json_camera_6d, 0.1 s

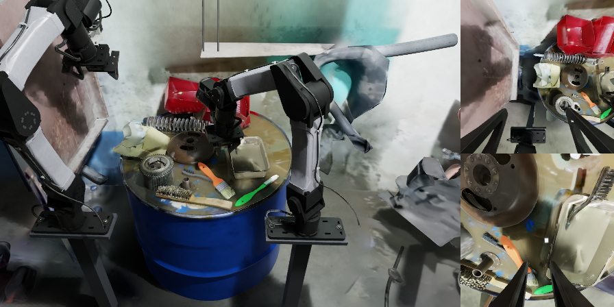R -21 -10 1119, -6 63 77, 95 -19 23, 35. L -360 -216 992, 1 38 92, 100 1 -2, 92. Camera 790, 0 -77 -64
{"right": {"position": [-0.021, -0.010, 1.119], "rotation": [-0.297, -0.749, 0.592, 0.953, -0.194, 0.233], "gripper": 0.035}, "left": {"position": [-0.360, -0.216, 0.992], "rotation": [0.021, -0.924, 0.383, 1.000, 0.015, -0.019], "gripper": 0.092}}

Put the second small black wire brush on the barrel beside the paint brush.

{"right": {"position": [-0.009, -0.056, 1.139], "rotation": [-0.185, -0.837, 0.515, 0.980, -0.115, 0.165], "gripper": 0.036}, "left": {"position": [-0.360, -0.216, 0.992], "rotation": [0.021, -0.924, 0.382, 1.000, 0.015, -0.020], "gripper": 0.092}}
